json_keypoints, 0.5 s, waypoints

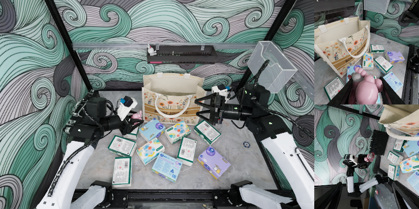R 246 -96 412, 31 93 -21, 11 -25 -96, 93. L 255 145 332, 47 -78 -41, -84 -54 7, 47. Camera -125 66 880, 64 0 -77, 0 -100 0
{"right": {"points": [209.7, -207.6, 437.7, 240.0, -81.8, 466.7, 252.6, -110.5, 358.1]}, "left": {"points": [199.1, 238.9, 380.8, 227.1, 126.7, 334.4, 283.6, 162.8, 329.9]}}

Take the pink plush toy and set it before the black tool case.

{"right": {"points": [196.9, -224.8, 455.5, 224.9, -98.3, 484.6, 238.3, -127.4, 375.4]}, "left": {"points": [174.8, 288.1, 346.5, 207.0, 192.3, 274.7, 256.1, 230.7, 272.5]}}
